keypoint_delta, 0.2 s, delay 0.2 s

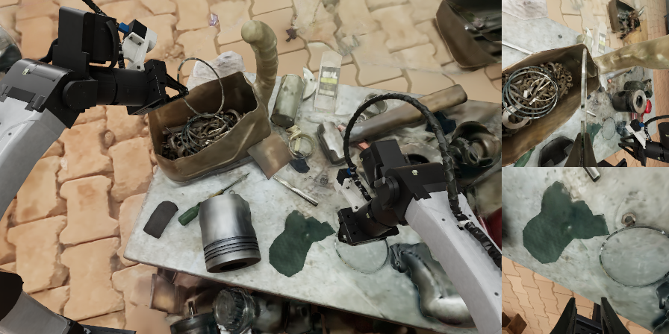R 197 661 178, -20 98 -4, 95 20 23, 25. L -127 480 400, 64 62 45, 74 -66 -14, 2. Camera 776, 0 89 45, 100 0 0

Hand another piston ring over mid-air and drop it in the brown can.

R496556461557514486542495535 L484567526500504497506498496
